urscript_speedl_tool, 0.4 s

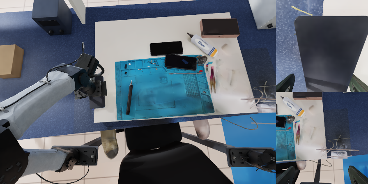R 552 322 114, -1 89 45, 100 1 1, 92. L -218 607 127, -7 100 -2, 99 7 14, 92. Camera 619, 0 98 21, 100 0 0

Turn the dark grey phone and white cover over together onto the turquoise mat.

speedl(in_tool([0.000, 0.000, 0.000, 0.00, 0.00, 0.00]), a=5) # right
rq_move(0) # right
speedl(in_tool([0.018, 0.004, -0.075, -0.24, 0.23, -0.03]), a=5) # left
rq_move(0) # left
